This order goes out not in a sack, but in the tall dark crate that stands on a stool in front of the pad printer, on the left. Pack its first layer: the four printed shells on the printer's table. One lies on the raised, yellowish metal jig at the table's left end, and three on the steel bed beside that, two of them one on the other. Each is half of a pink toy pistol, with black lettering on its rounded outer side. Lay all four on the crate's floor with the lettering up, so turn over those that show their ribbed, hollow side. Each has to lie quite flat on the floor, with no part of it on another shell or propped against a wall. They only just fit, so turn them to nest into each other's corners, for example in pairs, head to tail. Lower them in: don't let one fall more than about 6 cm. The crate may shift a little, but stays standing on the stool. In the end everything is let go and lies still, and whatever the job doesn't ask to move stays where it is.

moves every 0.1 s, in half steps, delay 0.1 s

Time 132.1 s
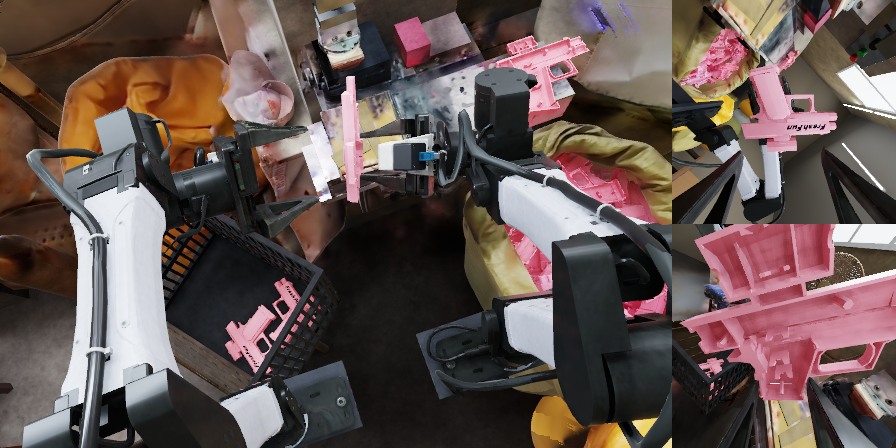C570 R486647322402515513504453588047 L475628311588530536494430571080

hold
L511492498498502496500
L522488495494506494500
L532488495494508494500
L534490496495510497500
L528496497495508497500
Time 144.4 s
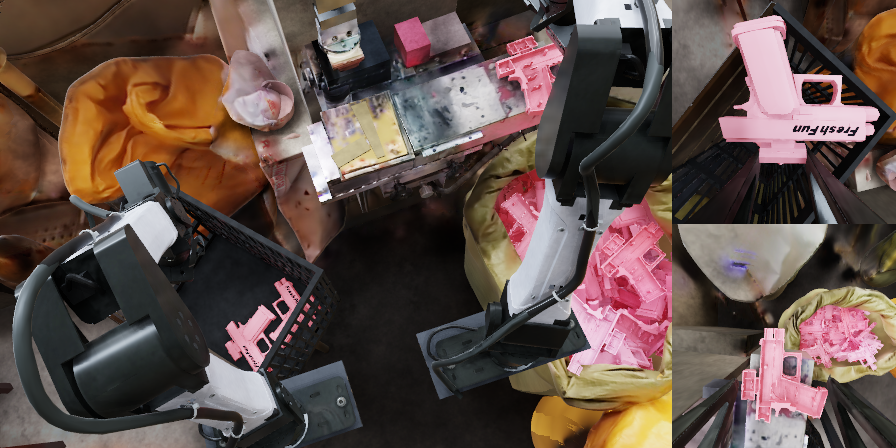C570 R566657370535593514537500407090 L404692299459591500487494599044

R508516510501512491500
R505514508500508493500
R502514508500506493500
R502514508500504493500
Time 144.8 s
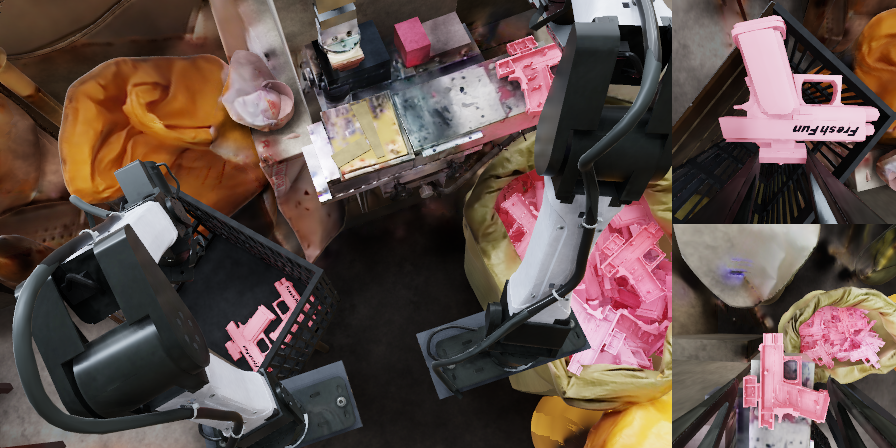C570 R567657371537592513534500406090 L404692299459591500487494599044

R502514508499504494500
R502514504
R503508502
hold
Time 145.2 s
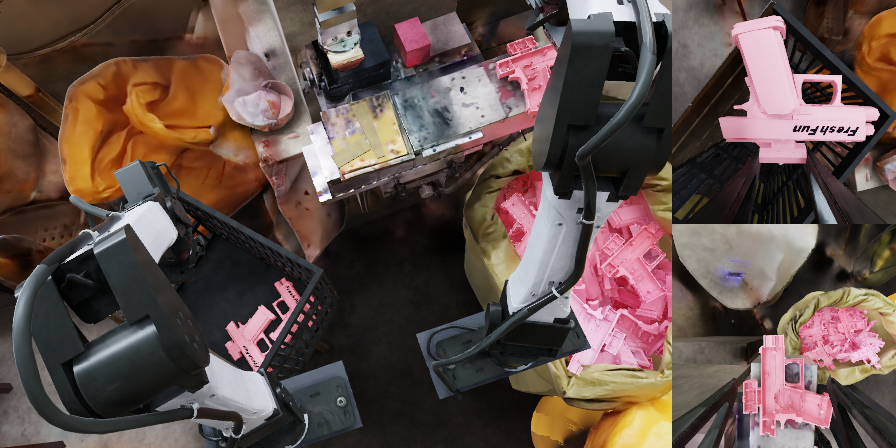C570 R567659371539591512532498405090 L404692299459591500487494599044

hold
hold
hold
L502526504502500501490
L503552507505502503490
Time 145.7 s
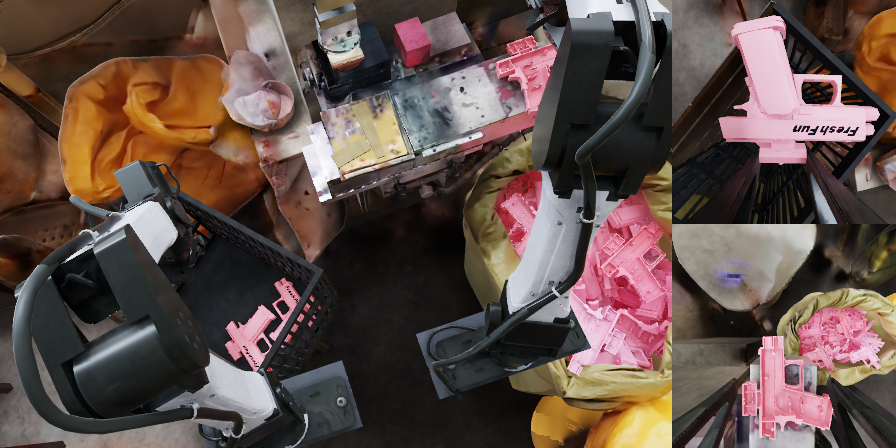C570 R567659371540591512532499405090 L403692300458591502487492599044

L506578499
L507586493
L504586493
L503556495
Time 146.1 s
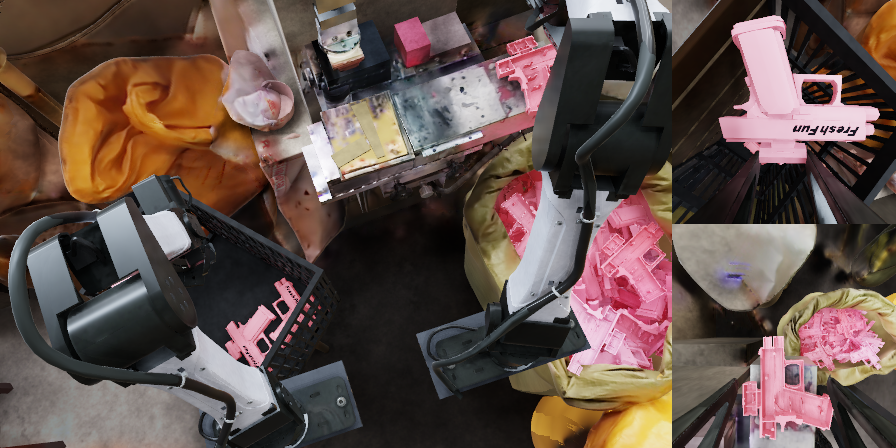C570 R567659371540591512532499405090 L403707301457590504487490599044

L502556494
L496562499
L496578495
L499584490
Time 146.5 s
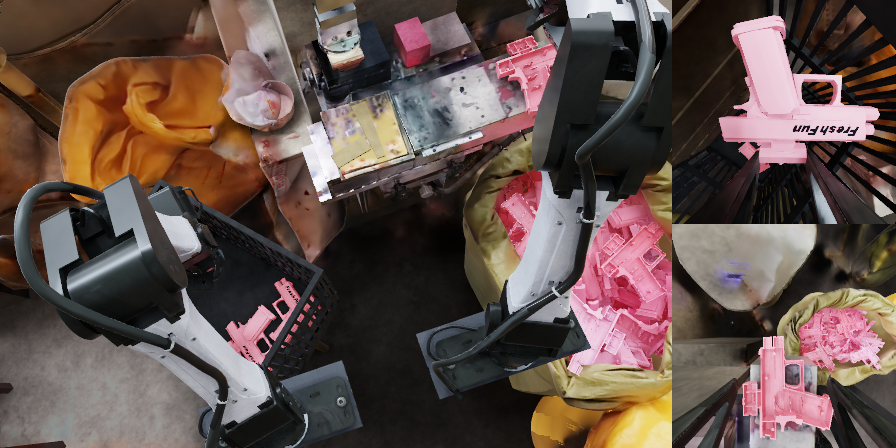C570 R567659371540591512532499405090 L403718301457590504487490599044

L494582494
L492566497
L485566505
L478566515
